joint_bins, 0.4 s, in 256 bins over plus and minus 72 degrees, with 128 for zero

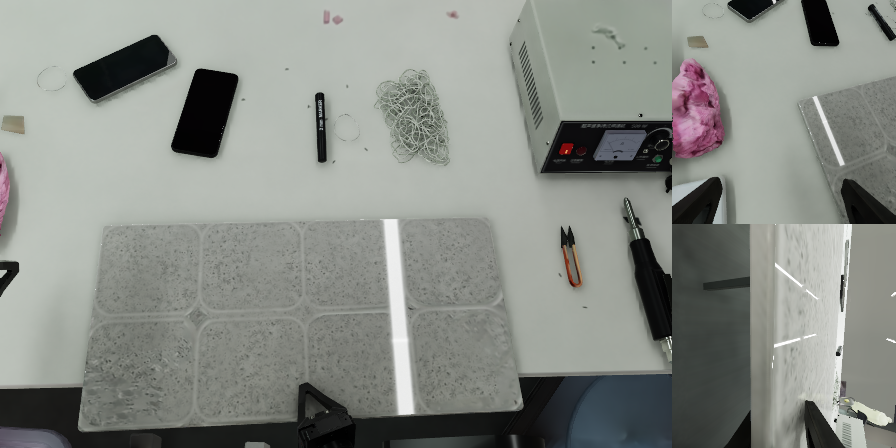R joints 87 101 5 53 56 -43, 147 -17 3, 85 35 -40, 42 3 91, 27. L joints 48 85 65 -53 45 55, 291 379 158, 65 -32 -69, -31 -94 15, 87. Camera -2 2 856, 44 -7 -90, -3 -100 6

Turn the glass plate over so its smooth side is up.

128 128 128 127 128 128 0 148 138 134 86 144 189 245
